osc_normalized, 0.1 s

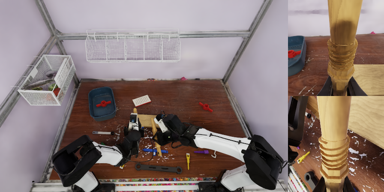R 233 -5 93, 26 59 -77, 48 -77 -42, 22. L 321 105 130, 98 -8 -19, -8 -100 0, 22. Camera -121 63 886, 63 -1 -78, -1 -100 0

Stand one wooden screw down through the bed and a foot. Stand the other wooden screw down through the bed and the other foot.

[0.000, 0.000, 0.000, 0.000, 0.000, 0.000, 0.81, -0.001, 0.000, -0.014, 0.000, 0.000, 0.000, 0.81]
